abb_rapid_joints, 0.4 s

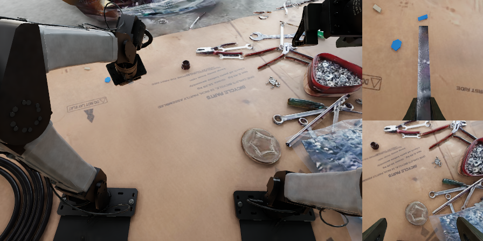R joints -12 76 98 -84 -7 -12, 270 -265 307, 48 2 -88, 3 -100 -1, 92. L joints -13 94 60 -29 -21 -38, 383 201 85, 49 25 -83, 50 -87 3, 18. Camera -78 11 549, 53 1 -85, 2 -100 0
T_ROB_R: MoveAbsJ [-11.9,75.7,97.6,-84.2,-7.0,-11.6], vmax, fine, tool0;
T_ROB_R: g_MoveTo 92.2;
T_ROB_L: MoveAbsJ [-13.5,94.0,59.6,-28.8,-21.1,-38.5], vmax, fine, tool0;
T_ROB_L: g_MoveTo 17.8;

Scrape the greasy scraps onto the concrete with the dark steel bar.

T_ROB_L: MoveAbsJ [-12.3,98.1,62.4,-29.2,-21.3,-38.4], vmax, fine, tool0;
T_ROB_L: g_MoveTo 0.0;
